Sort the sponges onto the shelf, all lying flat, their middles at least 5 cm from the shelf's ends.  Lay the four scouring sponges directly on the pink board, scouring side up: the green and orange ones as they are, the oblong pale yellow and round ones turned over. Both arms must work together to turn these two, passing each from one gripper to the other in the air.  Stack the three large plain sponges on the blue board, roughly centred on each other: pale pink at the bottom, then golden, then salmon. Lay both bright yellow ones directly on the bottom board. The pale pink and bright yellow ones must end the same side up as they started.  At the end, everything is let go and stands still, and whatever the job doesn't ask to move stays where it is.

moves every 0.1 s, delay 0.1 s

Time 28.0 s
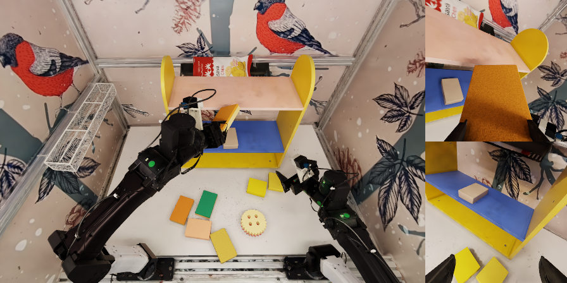C550 R573662360464530589588480542094 L508610366555524580577448463056

R526490512489522516500 L485496559508474541490
R516490507495514510500 L491504567507476536490
R510490504498508505500 L495510572506477531490
R506487503501505502500 L494519568503482523490
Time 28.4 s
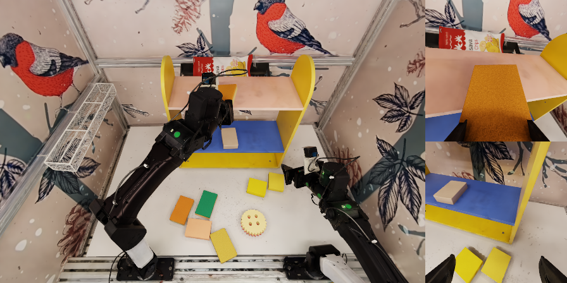C550 R579664363477540589597499525094 L510606386528527592595480477056

R504485504503503501500 L489525562501486516490
R503485504504502500500 L484523542499490511490
R503485504504501500500 L486514526500493507490
R502487504504501500500 L489504511501496504490
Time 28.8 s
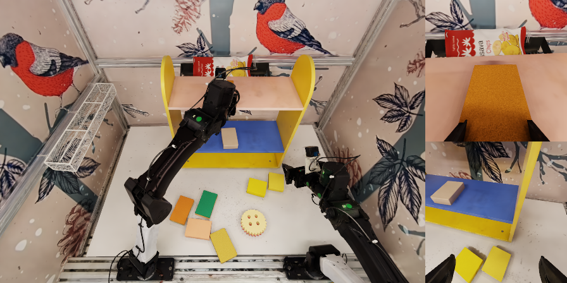C550 R580663363479540589597501523094 L510616406513531594599496487057

R502490503 L491499504502497502490
R500495502 L492498503501497501490
R500496501 L491500502500496501490
R500496501 L491496501501496501490
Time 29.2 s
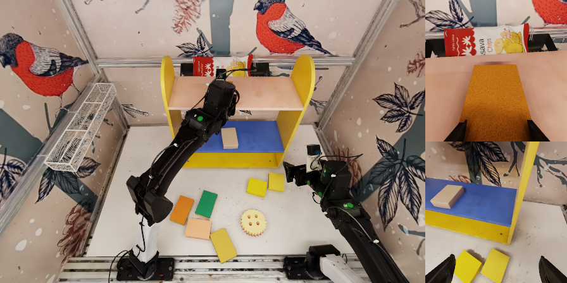C550 R580661364480539590598501522094 L510617407512531594599498488057

R500496501 L491497501501497501490
R500497501 L491497501501497501490
R500497501 L491497501501497501490
L491497500501497500490
L493497500
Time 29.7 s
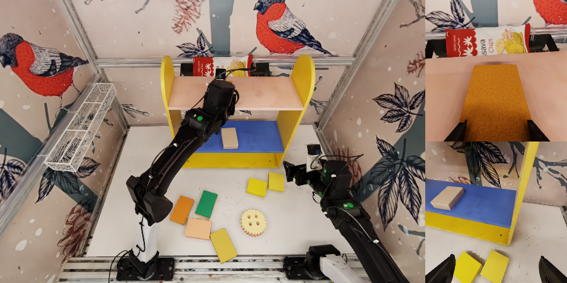C550 R580660364480538590598501522094 L509617408511531594599499488057

L495497499
L497495498
L498495497
L498495497
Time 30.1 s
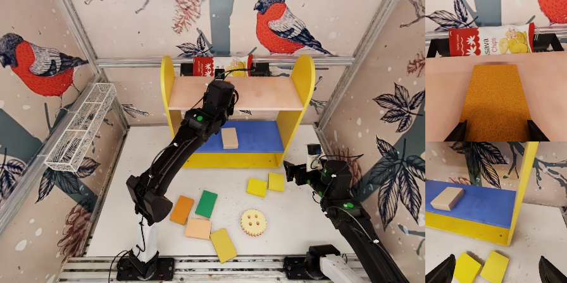C550 R580660364480538590598501522094 L508618408509531595600499490057

L499495497
L500496499
hold
hold
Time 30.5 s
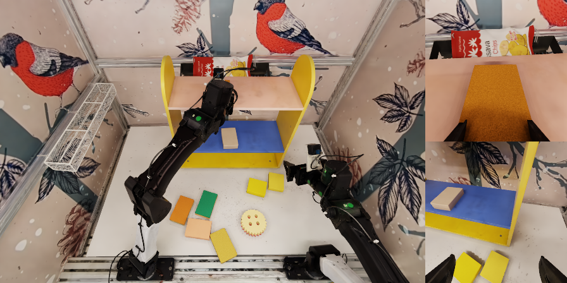C550 R580660364480538590598501522094 L508617407510530595600499490057

hold
L501501500499500500526
L501501500499500500526
L501500500499500500522
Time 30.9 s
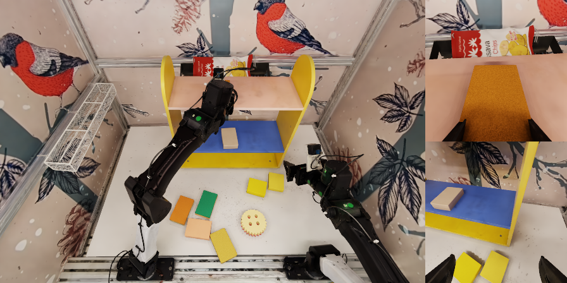C550 R580660364480537590598501522094 L508616407510530595600499490070

L501502500
L501505501
L502509502
L501508498498499502500
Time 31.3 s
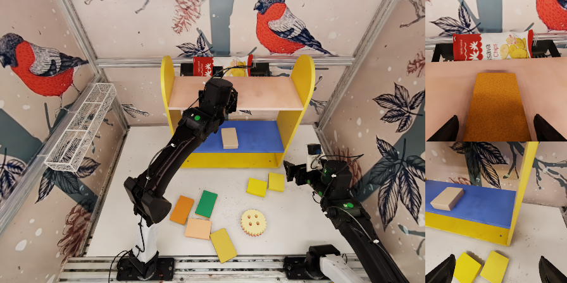C550 R580660364480537590598501522094 L507615407510529595600498490081

L499506494498499502500
L499502484497499502500
L499498474497500503500
L502493461496506505500
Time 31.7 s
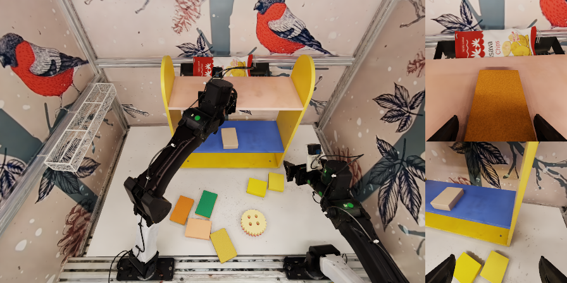C550 R580660364480537590598501522094 L507616406508531595600500492081

L505487450497511506500
L506493442495521511500
L509505437493531516500
L512525436490540522500
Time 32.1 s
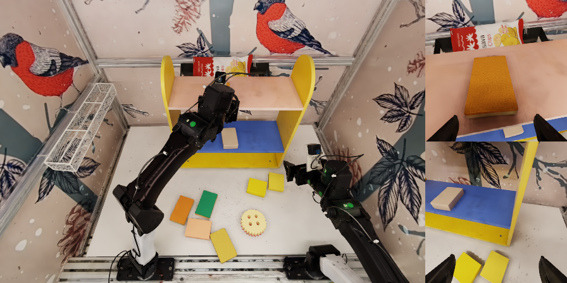C550 R580660364480537590598501522094 L508613393516536592598505481081

L516539436488546525500
L519551436488551525500
L519559436488553524500
L516564434489555523500
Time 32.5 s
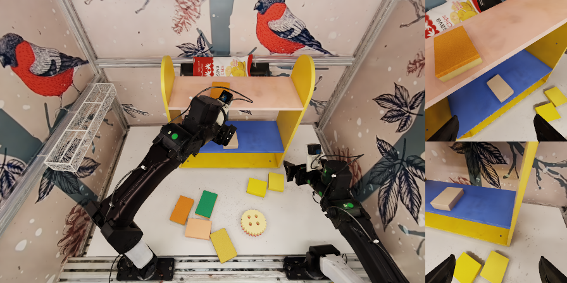C550 R580660364480537590598501522094 L509623374540552575580521443081

L512564434490555520500
L510563433491556517508
L508563432492556515508
L507564432493557512508
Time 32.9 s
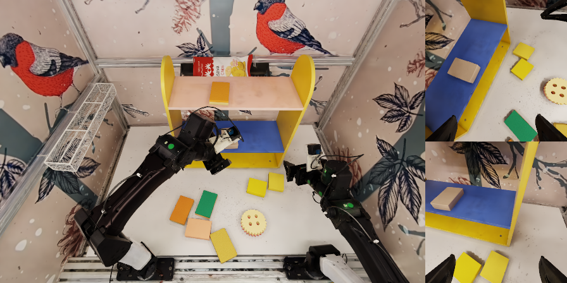C550 R580660364480537590598501522094 L511644357556571543538524411086

L504564431493557510500
L502564432493556507500
L501563432493555505500
L501564432492555502500
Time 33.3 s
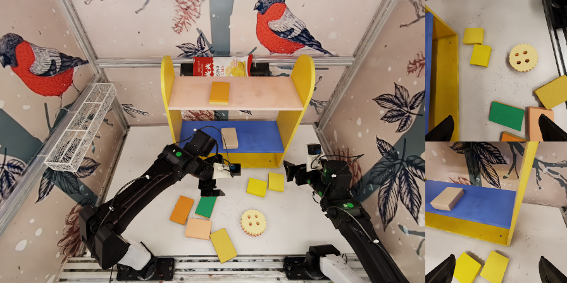C550 R580660364480537590598501522094 L511664340558581507486519403092

L501566433491555501500
L504570435491553499500
L506571439491550497500
L502571441489540497500
